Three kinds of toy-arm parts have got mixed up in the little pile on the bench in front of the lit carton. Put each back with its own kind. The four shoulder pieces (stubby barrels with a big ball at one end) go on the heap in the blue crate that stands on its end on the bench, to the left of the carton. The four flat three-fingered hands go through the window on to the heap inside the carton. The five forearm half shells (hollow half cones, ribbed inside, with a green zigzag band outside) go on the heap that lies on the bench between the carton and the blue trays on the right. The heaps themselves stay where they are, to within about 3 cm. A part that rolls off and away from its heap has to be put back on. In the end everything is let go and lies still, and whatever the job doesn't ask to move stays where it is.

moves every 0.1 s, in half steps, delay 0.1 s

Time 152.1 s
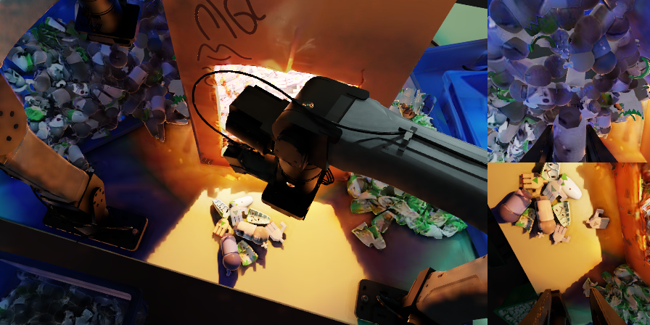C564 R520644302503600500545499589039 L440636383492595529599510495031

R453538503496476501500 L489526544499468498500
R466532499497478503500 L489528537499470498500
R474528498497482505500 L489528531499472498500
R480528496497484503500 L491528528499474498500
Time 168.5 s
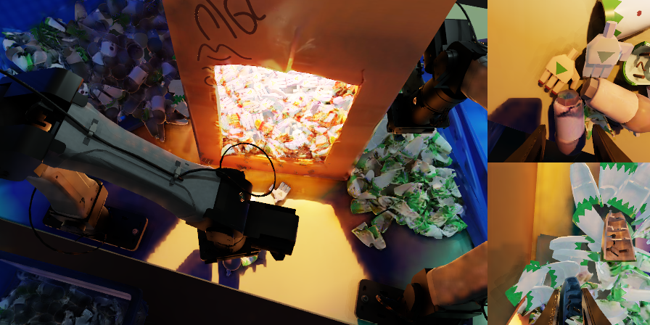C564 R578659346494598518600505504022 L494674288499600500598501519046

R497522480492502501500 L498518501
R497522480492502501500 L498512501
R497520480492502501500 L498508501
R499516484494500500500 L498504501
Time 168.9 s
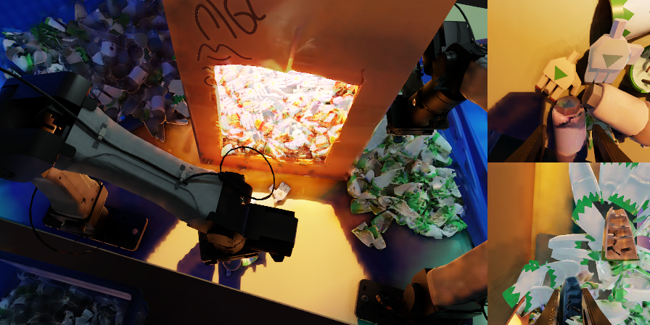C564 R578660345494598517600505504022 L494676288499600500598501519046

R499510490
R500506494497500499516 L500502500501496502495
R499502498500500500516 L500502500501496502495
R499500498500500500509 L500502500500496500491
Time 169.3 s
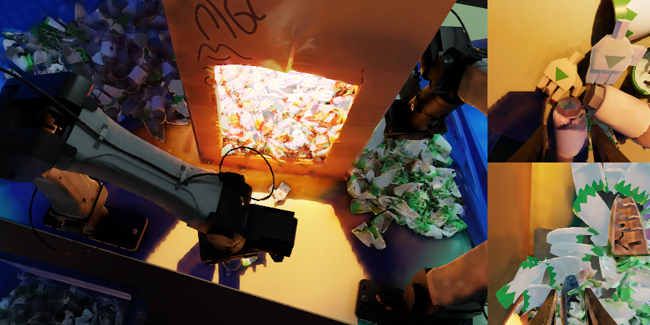C564 R578661343494599515600505504033 L494676288499600500598501520043

L502500499500496500491
L502500499500498500491
L502500499500500500491
L502498499500500500491
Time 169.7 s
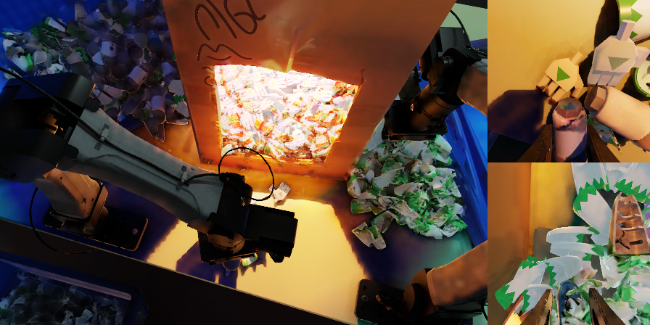C564 R578662343494599515600505503037 L494676288498600500598501522033

L502498499500500500495
L502498499500500500495
R501462510508500499500 L518466496499500490495
R501426521517500501500 L534434493496500482506
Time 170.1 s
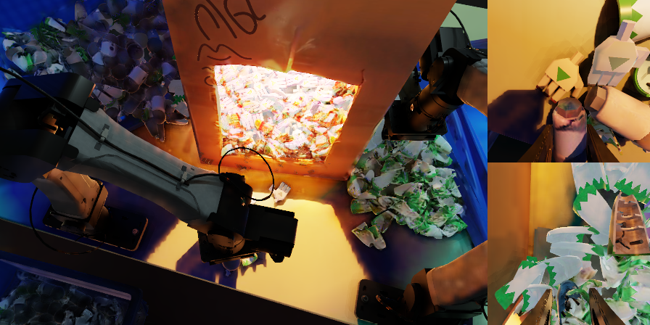C564 R578662343494599515600505503037 L494676288498600500598501522032

R503408520519500500500 L534412493496500480500
R502396525523500499500 L530398494496500480500
R503420514515500499500 L516420497498500488500
R503448508506500500500 L508446499500500494500
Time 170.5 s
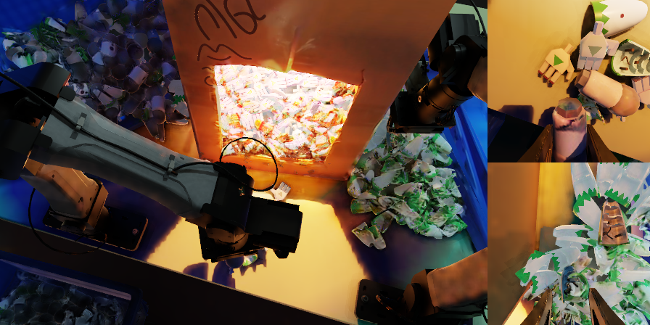C564 R578653343494598517600505504037 L496668287501600500598499522032

R501466504500500500500 L500462500499500498500
R503470503500500500500 L498466501500502500500
R502474506500500500500 L500466500500502500500
R503478508 L504470501
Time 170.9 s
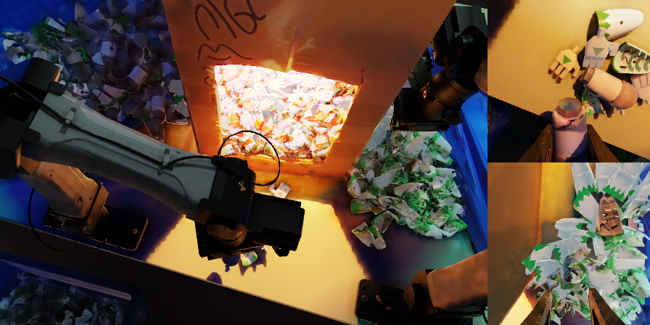C564 R578650341494599514600505503037 L494664288497600501597503522032

R502480512 L510476499500502494500
R503482514 L510480499499502492500
R503482514 L510480499499502492500
R503482514 L510480499500502494500
R503484514 L510480499499502492500
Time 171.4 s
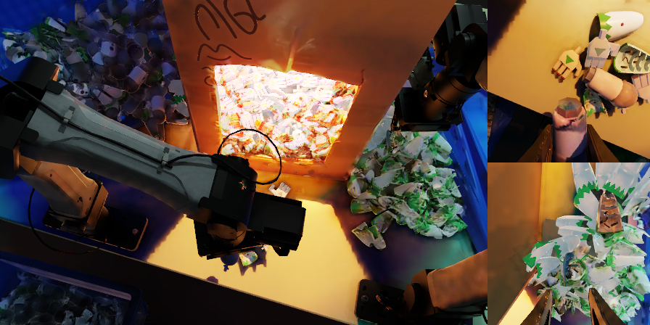C564 R578650341494599514600505503037 L494663288496600501597504522032

R503488509 L508480499500500494500
R504494505 L504484501
L504488501
L503494501
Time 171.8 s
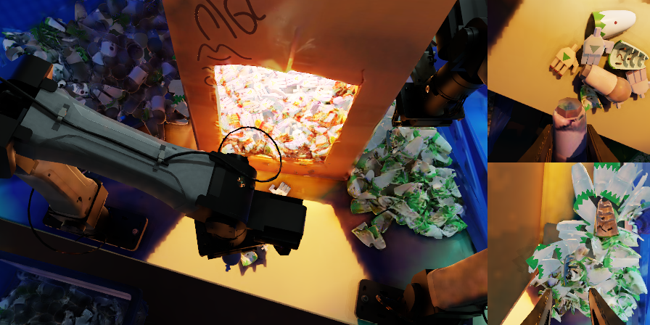C564 R578648343494599515600505504037 L495661288498600500598502522032

hold
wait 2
L477492520504500501500
L456484540509498503500
L439482556515496506500
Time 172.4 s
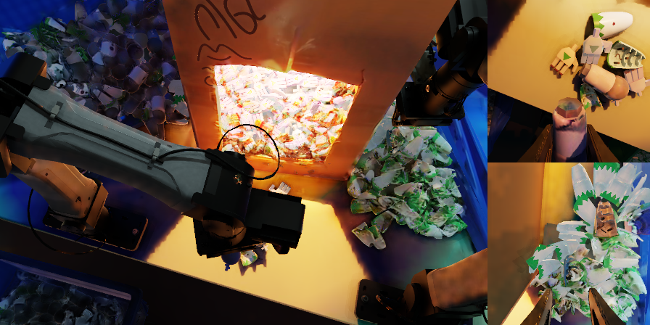C564 R578648343494599515600505504037 L494659288499600501598500522032

L448500551513496508500
R496498470500498500506 L443506555514498510500
R492494439498496501506 L433504558516498511500
R490492413 L422498568519498513500
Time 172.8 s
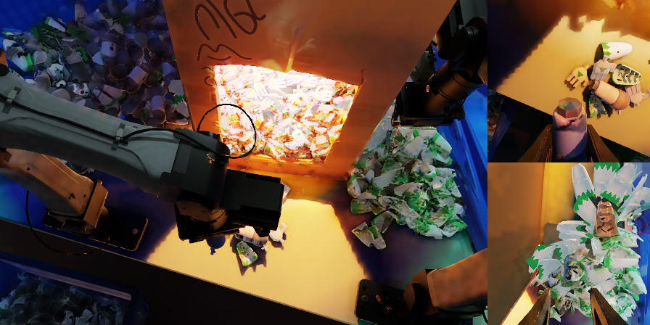C564 R578648341494599515600505504041 L486655295499600506597500525032

R491488429 L444502553515498508500
R489492428503496503500 L444504554516500509500
R485498418 L435504558515498514500
R482498403499494503500 L424500568518498515500
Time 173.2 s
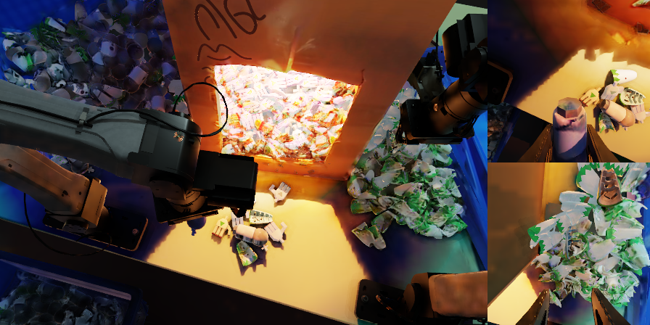C564 R577645330494599515600505505042 L477652303497599513596499527032

R482496428501494502500 L444504553514500510500
R478500429501494502500 L444504553515502512500
R475504420499492503500 L437502557515500514500
R472502404497492503500 L425498565518500515500
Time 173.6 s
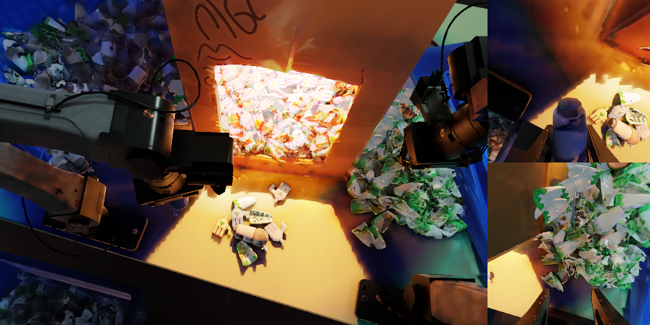C564 R576643319494599515600505507042 L469649311495598519595499530032

R477500432 L443502551515502512500
R470504436 L443502551515502514500
R461508429496498501500 L435502558515502518500
R454506414494496502500 L425498565516500518500
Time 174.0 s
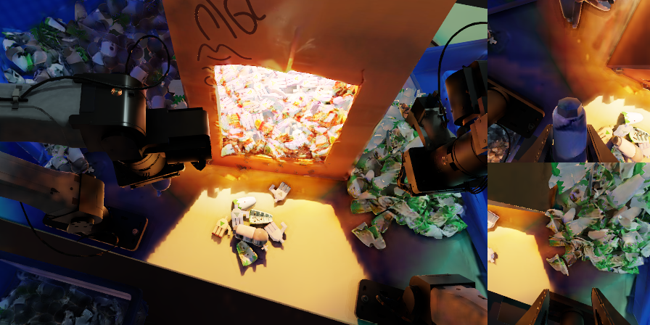C564 R571641308493599515599505513042 L461646319494596526595498533032

R470504441 L442502549512504517500
R468508454497504499500 L443502551513506519500
R459510455494504496500 L437502557511504521500
R451510449492504496500 L427498565513504521500
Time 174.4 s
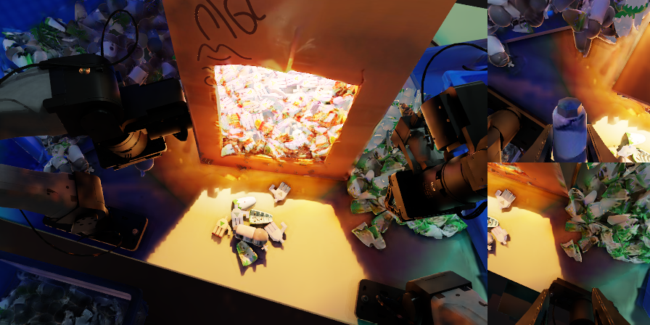C564 R564640299491599514598506519042 L453644327491594532593497536032

R471510463495510497500 L444504546510508518500
R463506470497510497500 L446504547509510520500
R448504471496506495500 L447504556509508520500
R437500470496504493500 L439500563508506523500
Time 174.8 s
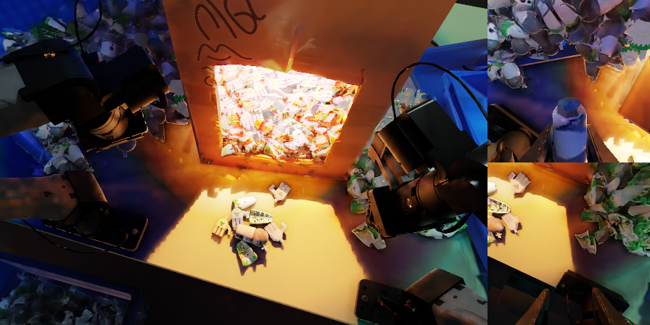C564 R555640292492599510597505523042 L444641336488591539592496539032

R432496479496506495500 L437500563506508523500
R427494482498508494500 L439500565506510523500
R421494484499506496500 L439500565506510523500
R444496491501508497500 L455506542501512521500
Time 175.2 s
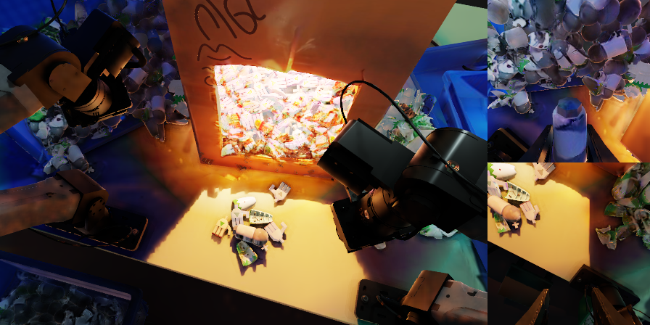C564 R543640288496600505596502529042 L436638348483587546591496542032

R443498494500506500500 L455508542498510520500
R433498495500502500500 L455506553499508517500
R415500492499498498500 L448506564499504517500
R439502493 L465510546494508515500
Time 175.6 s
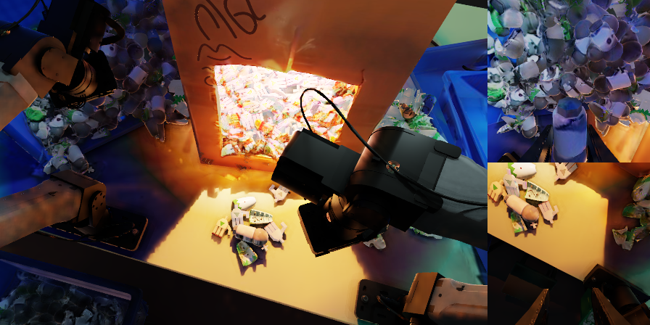C564 R532640286499600503595500530042 L428634357477582552590498543032

R439508493498500501500 L468510549496508512500
R432510493498498501500 L466504562501506508500
R415516491496492499500 L456496572505504509500
R439514489496496499500 L469500553501506508500
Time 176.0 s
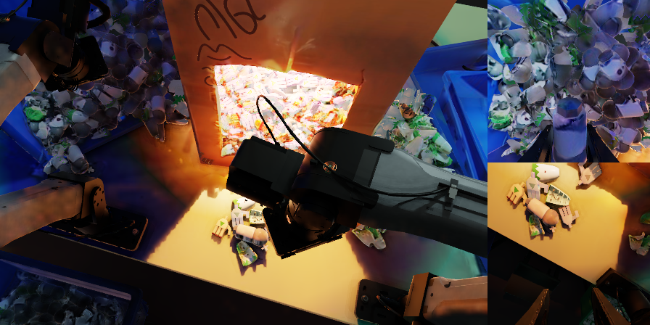C564 R521642286501600502594498534042 L421634366472580553590502544032

R444526491496496501500 L470502554501506508500
R443538494496494501500 L465502565504504507500
R437548494496492499500 L457502573504502507500
R454542490496492499500 L468506555502502506500
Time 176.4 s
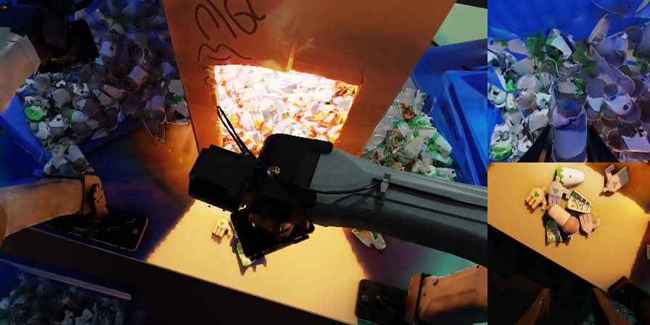C564 R511647286502600500593498537042 L415633375469576557589503545032

R470534491496494501500 L473512547501502504500
R479528494499494503500 L477518544
R485532494498494501500 L476522542501502502500
R493534492497494499500 L480522536501502502500
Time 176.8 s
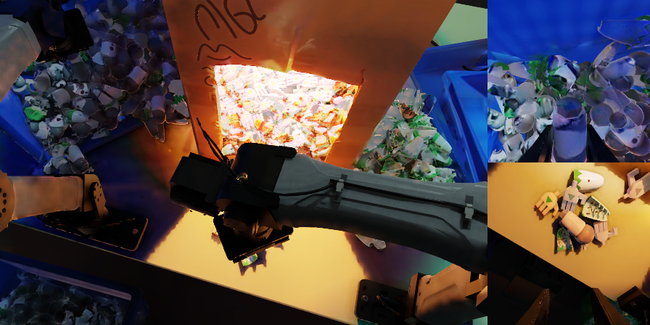C564 R505652286501600499592499539042 L411633383467573559589503546032

R499532490497494499500 L485520530
R504532488497494497500 L485524524496502501500
R508532487498494494500 L486526522496500501500
R508534487497496492500 L486522522
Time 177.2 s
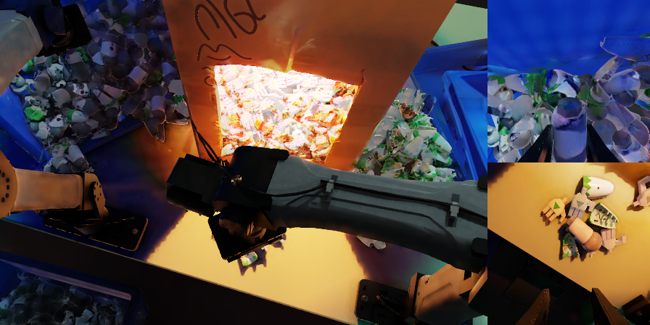C564 R503655287499600500591501541042 L409634387466572561588503547032

R508534487497496492500 L485522520
R508534487498496494500 L484522520498500501500
R511528488498496494500 L489518516
R513522487498496494500 L493518511
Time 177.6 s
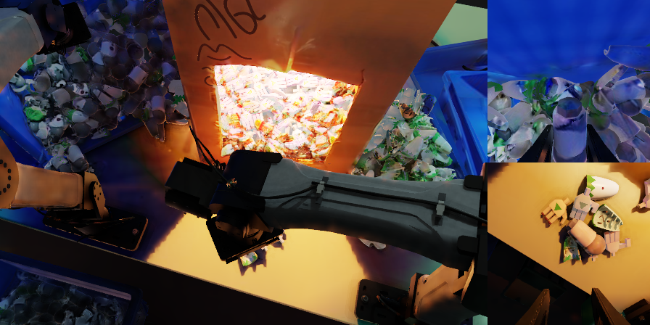C564 R502657287500600500591500541042 L407635389465571561588503548032

R511518488498496494500 L494520506
R511518488498496494500 L494520506
R511518488498498494500 L494520508
R511518488 L497518503
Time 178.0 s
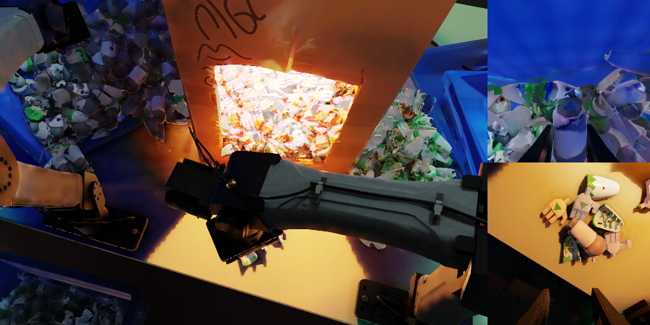C564 R502658287500600499591500542042 L407635390464570561588503548032

R509514491 L498514501
R506508494 L500508500
R503504497 L499508498
L499508498
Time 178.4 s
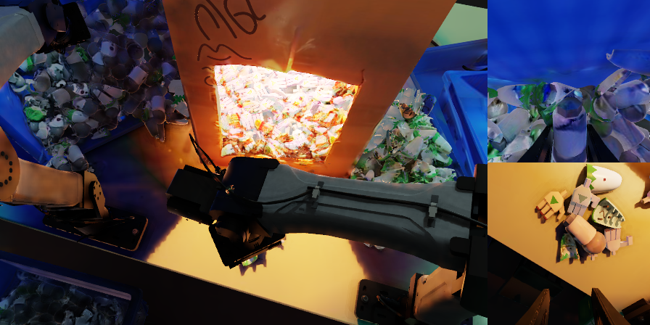C564 R504659286502600499590498543042 L407636391465571561588503547032

L499506498
L499506498
L501504497
L501504497
L499504498
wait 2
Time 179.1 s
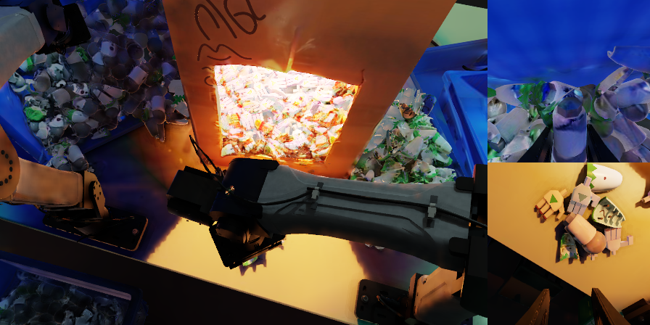C564 R504660285503600499590498543042 L407637390465572561588503547032

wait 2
R499528496501498502500 L500508500
R500558494501494502500 L498514501
R507578489499492498500 L498520501
R509568491498494494500 L498522501500498500500
R508554493498494494500 L496522501
